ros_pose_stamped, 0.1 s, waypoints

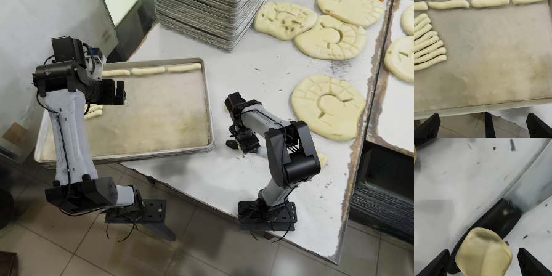R 254 -161 46, 7 -13 -99, -88 -47 0, 74. L 274 274 316, 47 0 -88, 1 -100 1, 94. Camera -174 -36 925, 46 2 -89, 1 -100 -1
right_pose: {position: {x: 0.2541, y: -0.1607, z: 0.0463}, orientation: {x: 0.854, y: -0.515, z: 0.062, w: 0.037}}
right_gripper: {position: 0.0745}
left_pose: {position: {x: 0.2739, y: 0.2738, z: 0.3159}, orientation: {x: 0.971, y: 0.005, z: 0.240, w: 0.003}}
left_gripper: {position: 0.0944}

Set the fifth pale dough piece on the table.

right_pose: {position: {x: 0.2554, y: -0.1628, z: 0.0405}, orientation: {x: 0.852, y: -0.519, z: 0.059, w: 0.039}}
right_gripper: {position: 0.0542}
left_pose: {position: {x: 0.2739, y: 0.2737, z: 0.3160}, orientation: {x: 0.971, y: 0.005, z: 0.240, w: 0.004}}
left_gripper: {position: 0.0946}
